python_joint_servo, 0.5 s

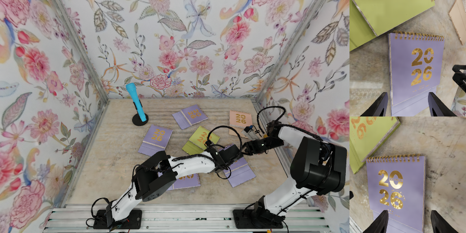R joints -20 102 63 -55 -31 -38, 301 -321 58, 12 51 -85, 32 -83 -45, 56. L joints -67 128 99 -30 -13 -90, 244 -190 66, 40 -39 -83, 33 -79 52, 53. Camera -61 60 798, 64 0 -77, 0 -100 0
right.servo_j([-0.352, 1.783, 1.107, -0.967, -0.541, -0.671])
right.gripper.move(0.056)
left.servo_j([-1.172, 2.226, 1.726, -0.518, -0.221, -1.572])
left.gripper.move(0.053)

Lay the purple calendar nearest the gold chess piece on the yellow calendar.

right.servo_j([-0.353, 1.787, 1.113, -1.021, -0.579, -0.686])
left.servo_j([-1.172, 2.236, 1.748, -0.556, -0.222, -1.593])
